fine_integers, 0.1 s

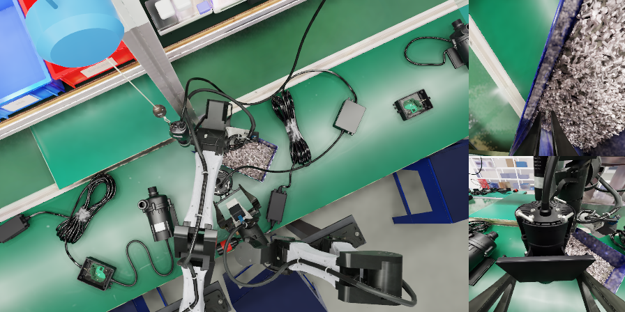R 272 -17 114, 95 10 -29, 11 -99 1, 80. L 459 -85 31, 16 -21 -96, -86 45 -24, 12. Camera 286 -40 1087, 9 -4 -100, -43 -90 0
27243,-1732,11386,-24803,-1453,-18353,8035,45862,-8523,3145,-15749,26512,-4092,1237

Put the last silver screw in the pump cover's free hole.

27269,-1718,11395,-24796,-1468,-18355,7460,45887,-8539,3134,-15744,26506,-4109,1244
